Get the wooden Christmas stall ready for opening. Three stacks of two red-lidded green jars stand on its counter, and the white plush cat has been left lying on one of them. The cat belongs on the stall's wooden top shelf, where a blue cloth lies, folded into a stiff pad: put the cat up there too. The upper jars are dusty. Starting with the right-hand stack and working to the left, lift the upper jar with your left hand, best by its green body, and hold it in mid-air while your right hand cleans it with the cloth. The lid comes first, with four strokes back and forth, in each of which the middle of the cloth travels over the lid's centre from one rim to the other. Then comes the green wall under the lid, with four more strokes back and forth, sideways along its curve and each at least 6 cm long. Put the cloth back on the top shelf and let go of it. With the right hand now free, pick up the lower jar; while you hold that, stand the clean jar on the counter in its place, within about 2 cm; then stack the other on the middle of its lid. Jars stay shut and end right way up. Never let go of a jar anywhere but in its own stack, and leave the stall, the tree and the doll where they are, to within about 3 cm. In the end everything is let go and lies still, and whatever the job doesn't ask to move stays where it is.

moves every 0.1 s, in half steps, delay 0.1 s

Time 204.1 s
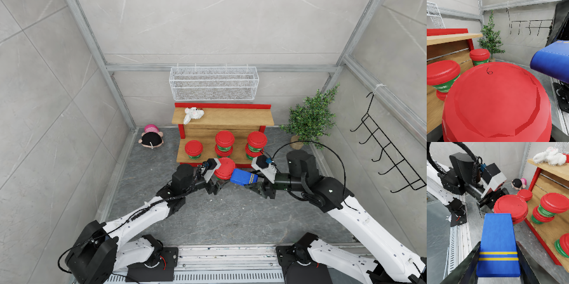C550 R529648329417545531536503593050 L510662348589516543543502410076

R512534502514498507490 L507504470495560502490
R495546509512496504490 L506514471492552503490
R490536511512496504490 L503520477488542505490
R490524511512496504490 L502524479487532504490
R491516509512498504490 L500526482486524506490
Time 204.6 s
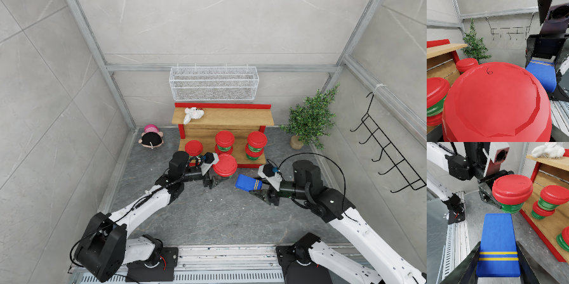C550 R531658328416544532537503593050 L510658347597513523522505403076

R492504507512498504490 L498528486486518506490
R494500503510498503490 L498530490483512507490
R495498504508498502490 L497530494483508507490
R496504503506498501490 L497532496483506507490
R496510503 L496532498483504507490
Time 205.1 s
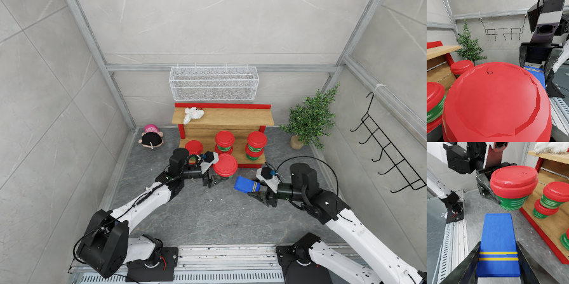C550 R531662328416544532537503593050 L510657347598513517516505401076

R497510501505498498490 L497532501483504507490
R497508501 L496532503483504507490
R496502503 L496530500484504505490
R498500504506498501490 L495530497484504505490
R497496505506498501490 L497530494484504505490
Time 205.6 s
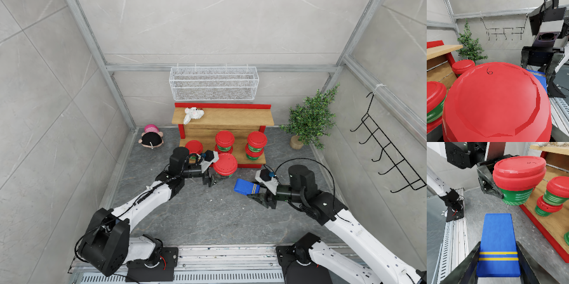C550 R531665328416545531536504593050 L510658348598514517517505402076

R497492505506498501490 L497530492484506505490
R497492505506498501490 L497530492484506505490
R497492505506498501490 L497530492484506505490
R497492505506498501490 L497530494484504505490
R497492505506498501490 L497530494484504505490
R497492505506498501490 L497530494484504505490
R498492504506498501490 L498528495486504506490
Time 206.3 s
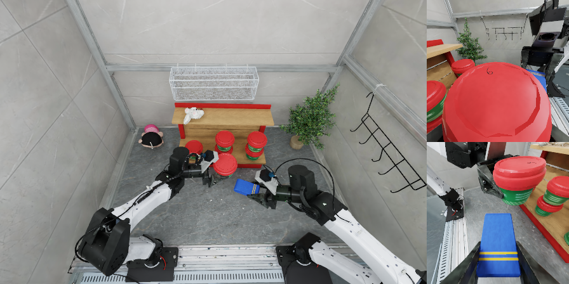C550 R531665328416545531536503593050 L510658348598514517516504401076

R499492502 L498526495487504504490
R497494501 L498526495487504504490
R497494501 L498522495487504504490
R497494501 L498522495487504504490
R500494500 L498522495487504504490
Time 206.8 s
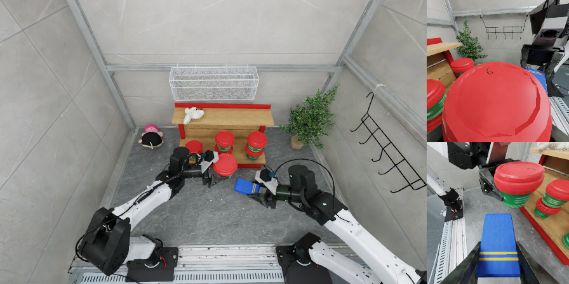C550 R531664328416544532536501593050 L510659348598515516516503401076

R500494500 L498522495489504503490
R500494500 L498520495489504503490
R500496500 L498518495489502503490
R500496500 L498514495492502503490
R500496500 L498514495492502503490
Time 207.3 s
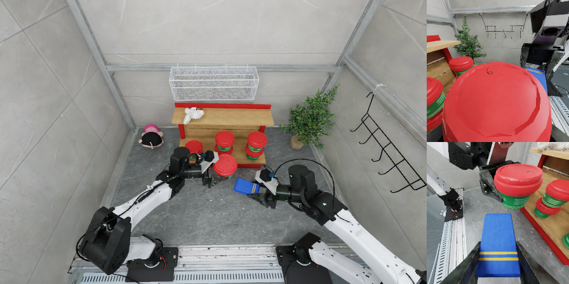C550 R531664328416544532536501593050 L510660348598516515515502401076

L497514496492502503490
L497514496492502503490
L498514495492502503490
R500496500 L498514495492502503490
L498512495492502503490
R484486510 L497510496490502502490
R470474518499500497490 L496506498489502503490
R460470524 L496506498489504503490
R458472528500504496490 L497508496489504503490
R470484523499508497490 L498512495490504502490
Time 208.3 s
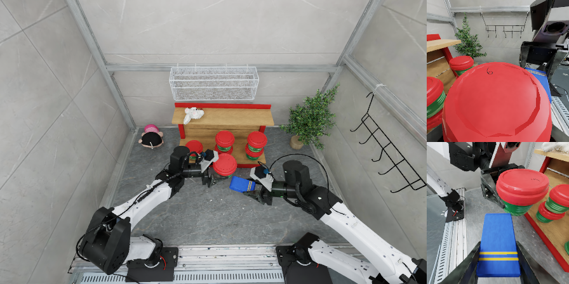C550 R525663330416547528532501595050 L510659348598516515515501401076

R476482519501508498490 L498518495490504502490
R486482518502510501490 L499518493490504502490
R492482516502508501490 L500516491490504502490
R496476516502506501490 L500514478492516503490
R497470519 L500514466492528503490
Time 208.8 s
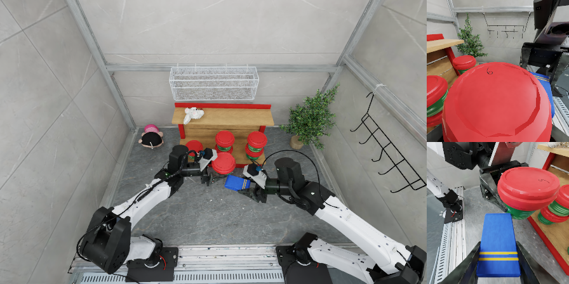C550 R522663332417549528533502594050 L509659350597516517517500401076

R507466535501496498490 L498514461490544502490
R518466548502488496490 L501516455490556502490
R529472560504476497490 L500520457487566502490
R536478564508464497490 L500522448483572502490
R531484561510454503490 L498524434479572501490
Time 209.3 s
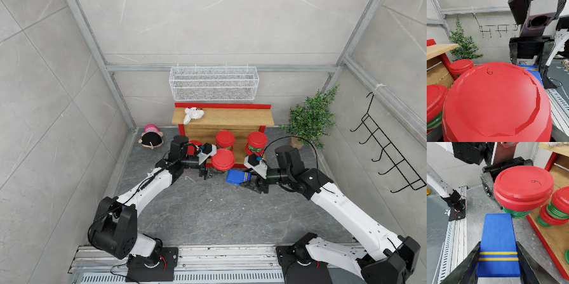C550 R525660339417552519526506596049 L508657354598519502501506400076

R518490552511444508490 L496522417474568498490
R499494536510444516490 L495520402469556495490
R485498524507448522490 L495512401467546494490
R476492519505460525490 L502502406466536491490
R473484526505472525490 L506494411466528491490
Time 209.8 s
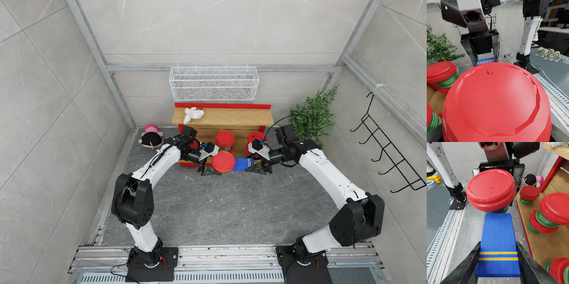C550 R529663355413549499502504600049 L508661351593525475472508404076

R476480524504482522490 L513488432465520489490
R483480520501488519490 L520486454467516490490
R490486497498494512490 L518486478468508488490
R498496478494498508490 L511488497469500491490
R499502450491506504490 L501490498469488491490
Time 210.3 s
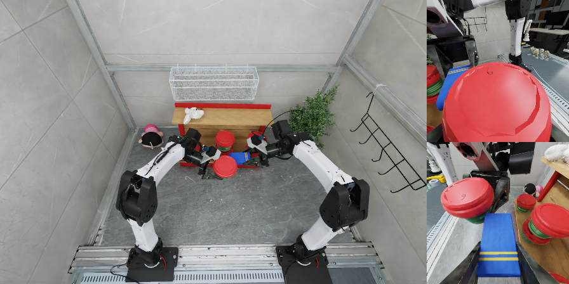C550 R528662362410544499497496600049 L510661348592524469467507406076

R499504425488512501490 L494492499470478489490
R493498406485524499490 L489490492476466490490
R482484405487534500490 L488476498485458490490
R475480415487542500490 L491474513493452492490
R473482427482546500490 L496482529496444495490
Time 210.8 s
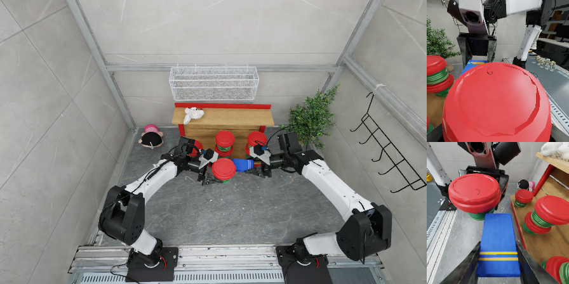C550 R529663351414547519517492598049 L508661344597518484484497401076

R471486435480540503490 L504492545496444498490
R467492433478530507490 L507500551497444501490
R463496424479514509490 L513506549498450504490
R457498410481498510490 L514510543498456504490
R447498402482482513490 L509512530500466504490
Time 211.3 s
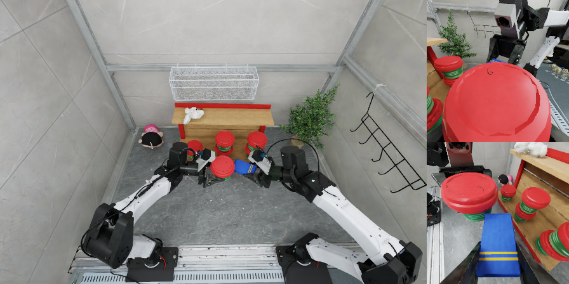C550 R530660347427550546549491587049 L508659345599515502503495400076

R438498398483470516490 L506512519500474504490
R437494409484460514490 L505512503503492504490
R439490418484454514490 L504514493503504504490
R448486439483444511490 L505514491503520504490
R460480456482438509490 L503510490501536503490
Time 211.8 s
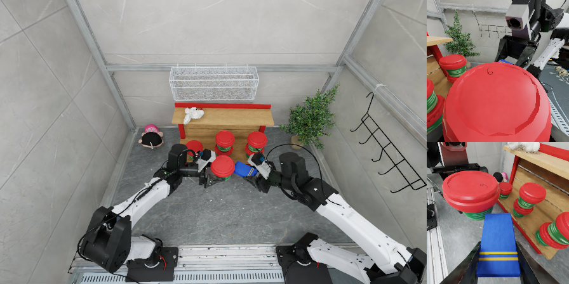C550 R529661344430552548553493585049 L507660345599516504505495400077

R473474474486424510490 L505504494502548501490
R486474484489418512490 L504504488500556500490
R485482485492412516490 L501508471496554500490
R484492487493412519490 L496516455488552501490
R475498487494422524490 L492520433482542500490
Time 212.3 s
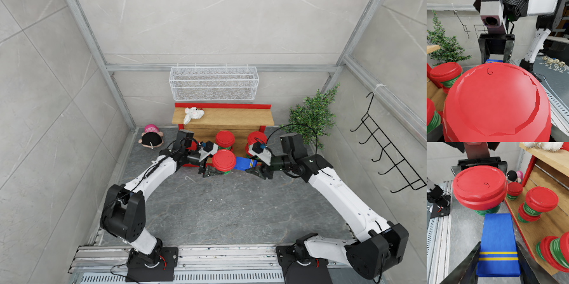C550 R531659352420555524527498596049 L509657352597519484483504402077

R471496494494434529490 L492518421476538499490
R470488505498454530490 L496510417471530496490
R471478521500470530490 L503500420468524492490
R475474521502482526490 L510494438466516491490
R482474518500488522490 L516490456466514491490
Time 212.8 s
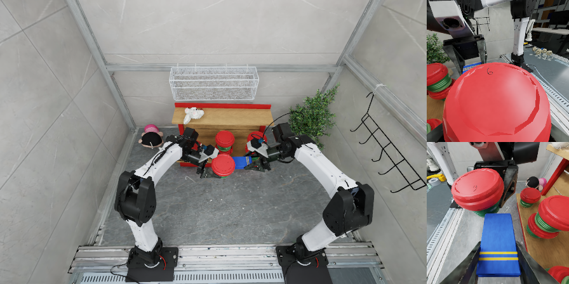C550 R528663359412547497498501600049 L508661347592525470468508406077

R488484496499492515490 L516490479467506490490
R498494478495496509490 L509490496469498491490
R498500452491504504490 L501492498469488491490
R497504424488512501490 L493492496471478491490
R491494405487524500490 L489486492478468491490
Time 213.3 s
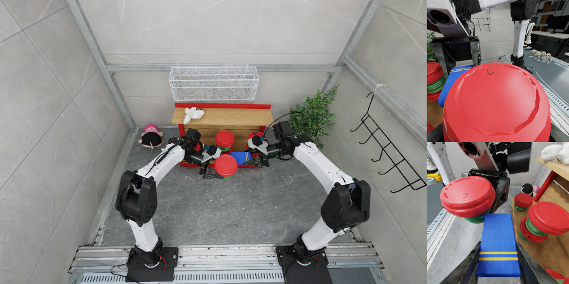C550 R529664361410544502500496600049 L510663348593522471470503405077

R483482403489534499490 L488476496487458491490
R475478415487542500490 L492478511492450494490
R471482426482546500490 L496484529495444497490
R470486437480540503490 L505492543496444498490
R466490435478532507490 L507500551497444501490
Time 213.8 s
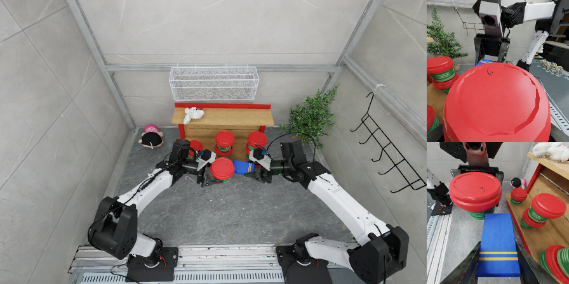C550 R529661348417548528528491596049 L507660344598516491491497400077

R463496424479514509490 L511506548496450503490
R456498412480498512490 L514510543498456504490
R447498402484482514490 L511510531500466504490
R437496400485470517490 L509512514501478503490
R438494411486464518490 L508512511503482504490
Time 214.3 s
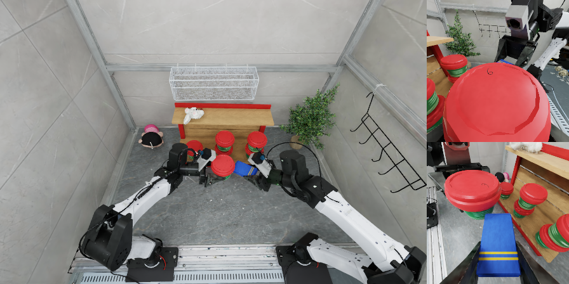C550 R530661345429551548552492585049 L508659346599516506506495400077

R439492423486458518490 L509510514503484504490
R461500414489456521490 L512508515505484503490
R478508403492454523490 L514506512505484503490
R479508401492454523490 L512506511505484503490
R499492428495466518490 L508508502502490501490
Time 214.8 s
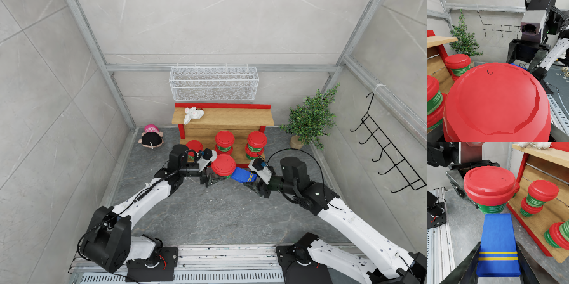C550 R528663334421547538542499591049 L509659348598517512512498401077

R519488463497484510490 L502510501499494502490
R530496473498492504490 L501510498
R532506474496494500490 L500512496
R525512474495494497490 L500512496
R520514479493496496490 L500510496
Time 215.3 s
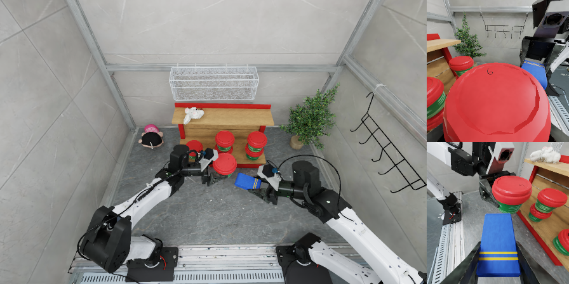C550 R532658330416541534537498593049 L510659349598516514514499401077

R517512480491496495490 L500510496
R516508482493496496490 L500510496
R516502482495498497490 L500510496
R516494482 L500508496
R513490484 L500508496497498501490
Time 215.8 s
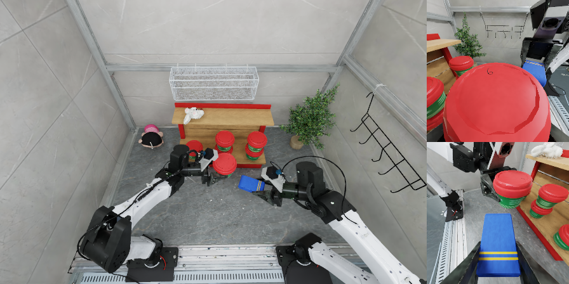C550 R535660328416543533536500593049 L510659349598516514515499401077

R508492489 L500508496
R505496491 L500508496
R503498490 L501508494
R504498493 L501508494
R504496493 L501508494
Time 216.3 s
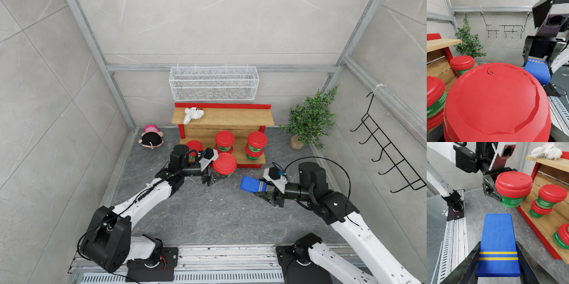C550 R536659327416543532536500593049 L510659349597517515515499401077

R504498493 L499508493
R504496493 L499508493
R503496495 L498506495
R503496495 L500502496
R503496495 L500502496
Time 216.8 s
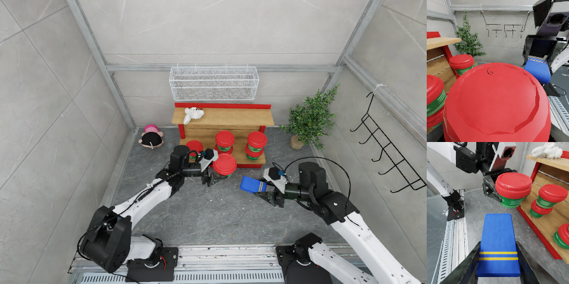C550 R536659327416543532536500593049 L510660349597517515515499401077

R504496493 L500502496
R504496493 L500502496
R503496495 L500502496
R503496495 L500502496
R503496495
R504496493
R504496493 L498496499
R503496495 L498496499
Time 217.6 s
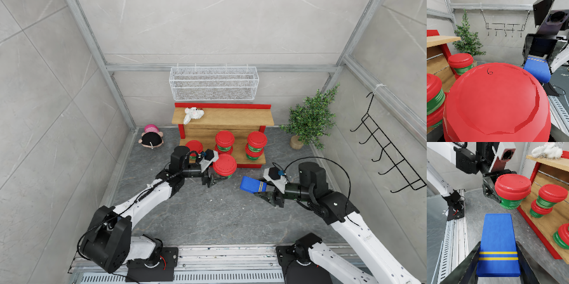C550 R536659327416543532536500593049 L510660348597517515515498401077

R503496495
R503496495
R503496495
R503496495
R504496493
R504496493
R503496495
R505498496495502497490 L485500508503492499490
R505500498495504497490 L468502517503482499490
R516494513488514496490 L444510525503470499490
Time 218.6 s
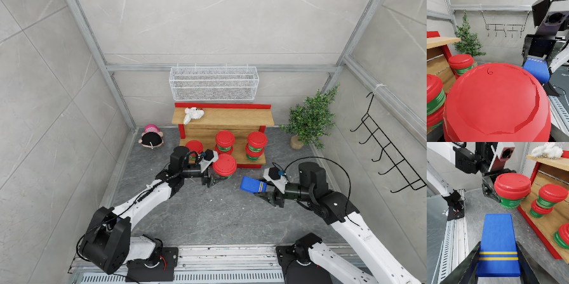C550 R536659327416543532536500593049 L509660348597517516517499401077

R526488527483526493490 L425516535503460499490
R526488527484526492490 L438516533501464498490
R529476535486532493490 L441516530501468498490
R535464541487536495490 L442514529501468498490
R539454545490540497490 L439514527503468499490
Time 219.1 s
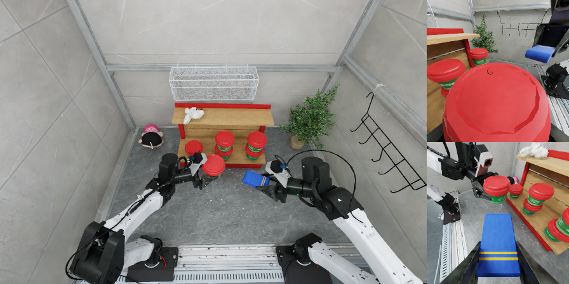C550 R539653333421546541547502588049 L496664351592517536536499407077

R532448555496540498490 L438514528503468499490
R523454559500540500490 L439514527503468499490
R518452568502540501490 L436516528502468501490
R514460582503544504490 L429518528502464501490
R508462592504546505490 L423518530503462499490
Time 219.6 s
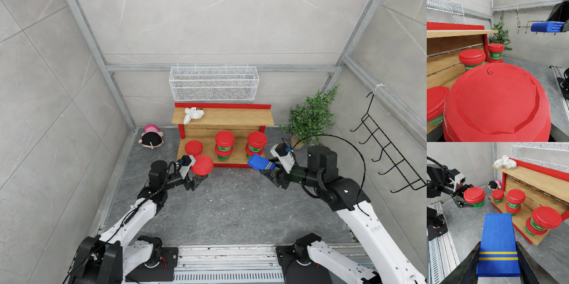C550 R543644343431546556563501578049 L485668354584517551552499415077

R508470588504544505490 L429518528503464499490
R508472592505546503490 L425518531503462499490
R506468596505548503490 L420516533504460500490
R506468584507544504490 L428510530504466500490
R507472587504546505490 L423510530504464500490
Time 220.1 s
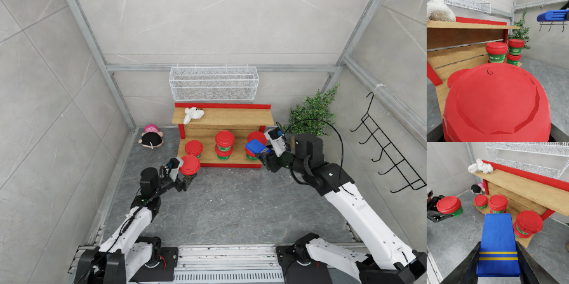C550 R541643362447548570580500561049 L470674358568517571572499431077

R510474589504548505490 L422510529505462498490
R509472582504542505490 L428510526507464499490
R506474584505542503490 L424516528504462500490
R505476586505542503490 L419516530504462500490
R501474575505538503490 L425512531504464500490
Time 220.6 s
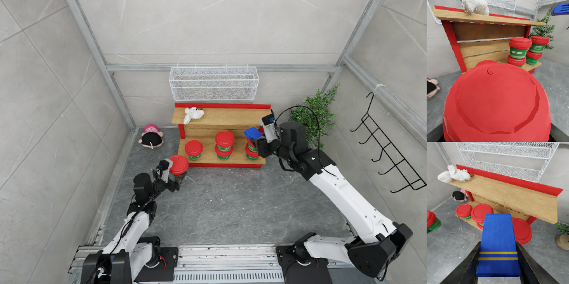C550 R540642375461549578590499545049 L458677361554517582584500445077

R500480579505534503490 L432516527503468499490
R499482580504532505490 L439518522502472501490
R495484579506528505490 L445514519502474501490
R498492582504528505490 L459510514500482500490
R504496583504528502490 L474508511500488500490
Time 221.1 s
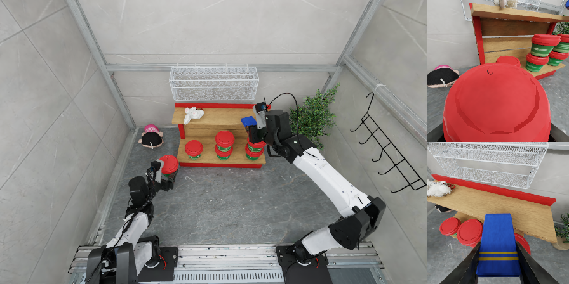C550 R537641391474548583595498531049 L447681364539517590592500460077

R508494583504526502490 L481508510500492500490
R504500583507522504490 L485508508498494499490
R498504582509520505490 L486506509
R498526564504516505490 L487504507
R500544547503510504490 L489504508
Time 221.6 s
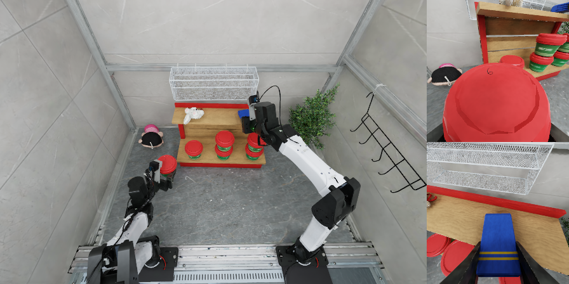C550 R534644406481548586597498523049 L445682364537518591593499463077

R509538523501508503490 L489504508
R514534507499508502490 L492504507
R513532500496508500532 L492504507
R514534494492508498532 L492504507
R517530489490508497527 L492504507
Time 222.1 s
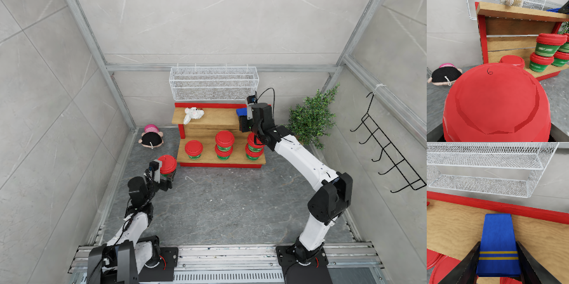C550 R534646410481543588598499521079 L445682364537518591593499463077

R515528483489506494500 L492504507
R514512469488506494500 L492504507
R510496455488506494500 L492502507
R521492430488508494500 L493500505
R527488410489508494500 L493496505
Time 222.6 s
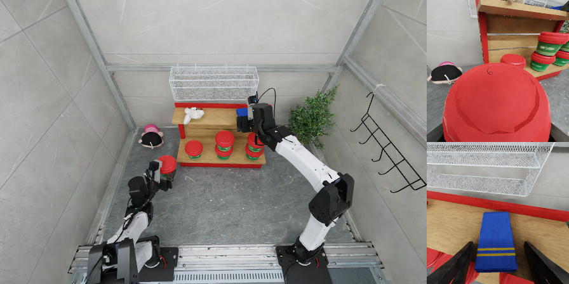C550 R534646407482546587598499521080 L445683365536519591593498464077

R530480399498508499500 L494494503
R535472399505510503500 L496496503
R528476420509512505500 L496494503
R520494427516510508515 L498496504
R515516429521510511515 L498496504
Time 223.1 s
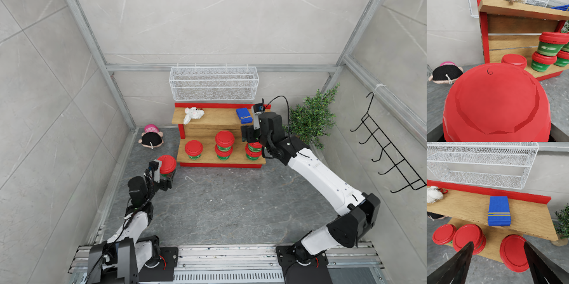C550 R537642390481544588598498522083 L444683365536519592593499464077

R513520446518510509508 L498496504
R510518455517510511500 L498496504
R510516464519510512500 L499494502
R513540450515510510500 L499496502
R513530462511510508500 L499494502
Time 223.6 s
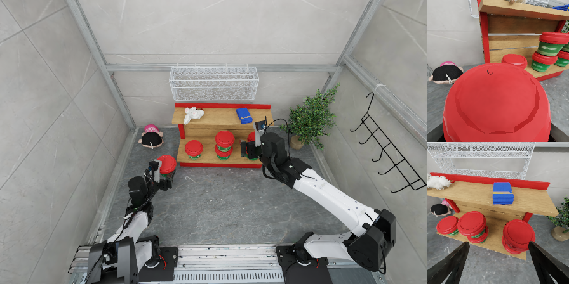C550 R537653377480538590597499523094 L444683365535519592593499464077

R507526465513510509500 L499494502
R501530467515510510500 L499494502
R499546459515510510500 L499496502
R480548469511508508500 L499494502
R465542484511510508500 L499494502
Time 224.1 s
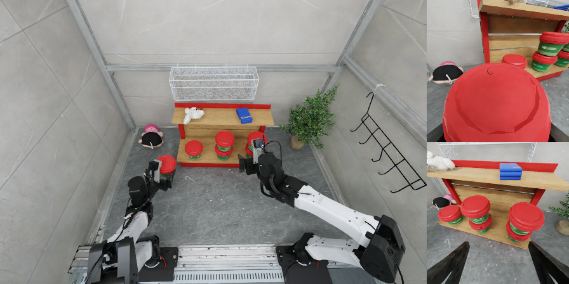C550 R535663369478535591597498524094 L444683365535519592593499464077

R453536496511508510500 L499496502
R466534500507510508500 L499494502
R461530502507510508500 L499494502
R450520505509508509500 L499494502
R432520505511506510500 L499494502
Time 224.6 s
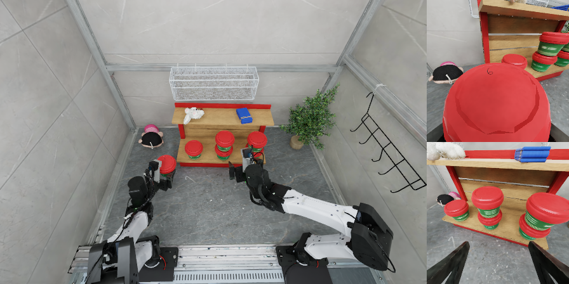C550 R524671367476532592597498526094 L444683365535519592593499464077

R452510506509506509500 L499494502
R453504507510508512500 L499494502
R449500507511508513500 L499496502
R434514506510506512500 L499496502
R448518504507506508500 L499496502
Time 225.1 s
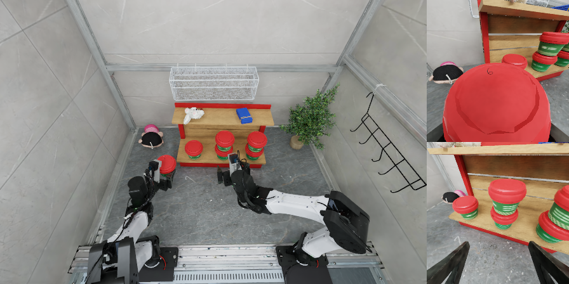C550 R510680366472529592596498529094 L444683365535519592593499464077

R453520505507506508500 L499496502
R447516506508508511500 L499496502
R432522505509506509500 L499496502
R447518502505506507500 L499496502
R452522502506506505500 L499496502
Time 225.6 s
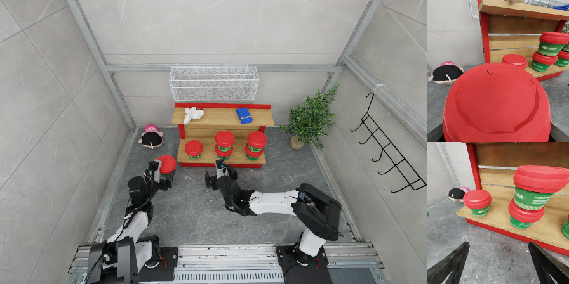C550 R497688366470528591595497532094 L444683365535518592593499464077

R451522504506506505500 L499496502
R436534505506504505500
R450532501504504502500
R458528512502504501500
R465518524502504501500
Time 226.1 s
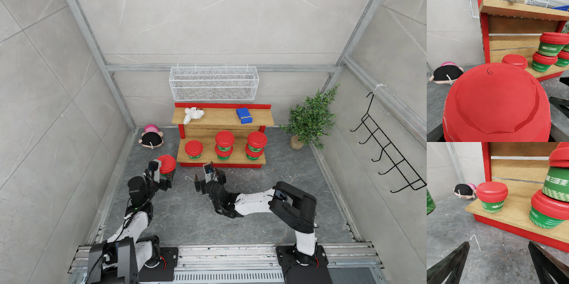C550 R487695366468528591594496535094 L444683365535518592593499464077

R464516531502502501500
R473522526
R481520524
R490512528
R493504530
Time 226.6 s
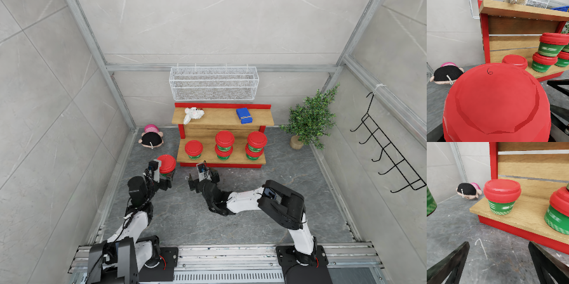C550 R479698370466527590593497536094 L444682365535518592593499464077

R497502528
R497506523501504498500
R500512518
R501510516501506498500
R503506515503508499500
